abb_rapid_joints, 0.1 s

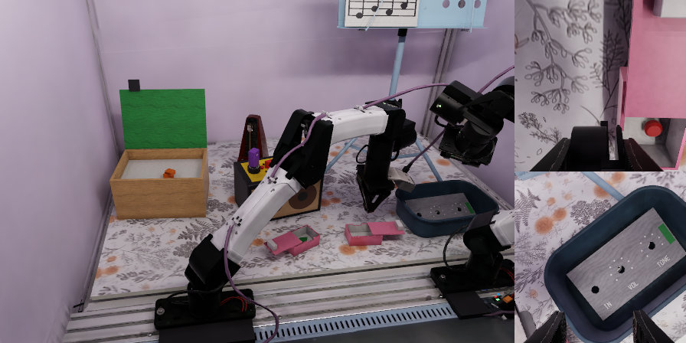R joints 42 44 58 -82 37 70, 166 -292 234, 61 -26 -75, -54 -83 -15, 33. L joints -63 143 137 -83 -1 30, 220 -129 81, 3 -1 -100, -100 7 -3, 24. Camera -568 289 688, 84 -13 -52, -15 -99 1
T_ROB_R: MoveAbsJ [42.0,44.0,57.8,-82.0,36.6,70.1], vmax, fine, tool0;
T_ROB_R: g_MoveTo 33.3;
T_ROB_L: MoveAbsJ [-63.4,142.7,136.9,-82.7,-1.2,30.4], vmax, fine, tool0;
T_ROB_L: g_MoveTo 24.5;

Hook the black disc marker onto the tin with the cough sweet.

T_ROB_R: g_MoveTo 33.8;
T_ROB_L: MoveAbsJ [-63.0,140.5,132.4,-80.0,-0.9,30.7], vmax, fine, tool0;
T_ROB_L: g_MoveTo 17.9;
